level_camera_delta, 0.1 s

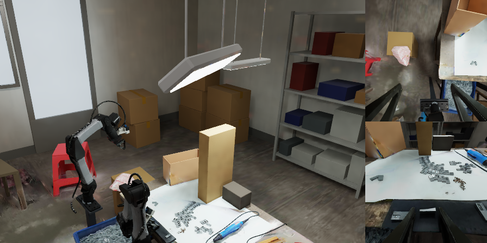R -152 1063 1224, 72 33 61, 65 0 -76, 45. L -417 793 1673, 34 89 30, 65 1 -76, 93. Camera 1089, 0 35 94, 100 0 0

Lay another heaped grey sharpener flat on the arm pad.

R500497500500500499501 L500500500
